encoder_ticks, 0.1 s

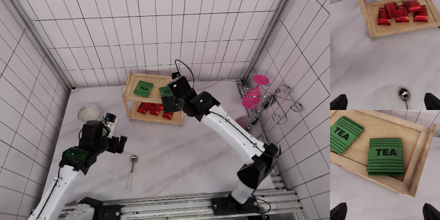R joints 38 99 106 -55 17 20, 390 -65 297, 68 15 -72, 20 -98 -2, 91. L joints -19 57 52 -41 2 2, 278 205 210, 64 -26 -72, -37 -93 0, 91. Camera -99 10 948, 56 -3 -83, -7 -100 -1
2477,3179,3254,1425,2239,2277,91,1835,2697,2641,1584,2074,2072,91

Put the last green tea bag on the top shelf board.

2481,3196,3248,1419,2246,2284,92,1835,2697,2641,1584,2074,2072,92
